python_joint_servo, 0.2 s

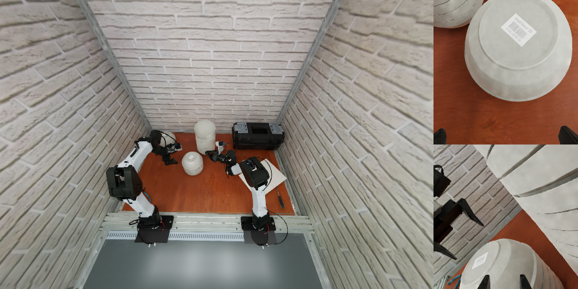R joints 26 120 55 69 -42 41, 411 15 156, 39 92 5, 73 -28 -62, 23. L joints 3 100 85 -62 32 73, 368 232 159, 20 -52 -83, -95 -29 -5, 93. Camera -112 -50 877, 64 0 -77, 1 -100 1
right.servo_j([0.455, 2.094, 0.956, 1.207, -0.726, 0.708])
right.gripper.move(0.023)
left.servo_j([0.047, 1.739, 1.478, -1.088, 0.551, 1.270])
left.gripper.move(0.093)

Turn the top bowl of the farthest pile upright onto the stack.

right.servo_j([0.461, 2.128, 0.954, 1.242, -0.716, 0.719])
right.gripper.move(0.024)
left.servo_j([0.039, 1.747, 1.473, -1.149, 0.588, 1.296])
